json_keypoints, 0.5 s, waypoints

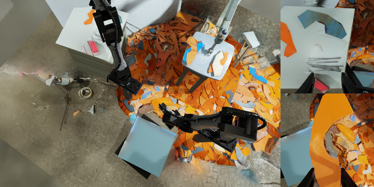R -46 -16 373, 11 43 -90, 96 -27 -1, 44. L 240 587 608, 19 2 -98, 24 -97 2, 47. Camera -266 35 1420, 24 15 -96, 53 -85 0
{"right": {"points": [-59.8, -67.7, 480.7, -77.3, -7.4, 373.5, -15.6, -25.0, 372.8]}, "left": {"points": [217.4, 583.8, 725.5, 247.7, 554.3, 608.4, 231.8, 619.0, 606.9]}}

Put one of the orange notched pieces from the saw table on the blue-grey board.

{"right": {"points": [-135.5, -43.2, 302.4, -158.2, -1.2, 191.9, -139.1, 4.7, 192.1]}, "left": {"points": [219.5, 692.1, 655.0, 243.8, 662.2, 536.7, 224.9, 725.4, 535.2]}}
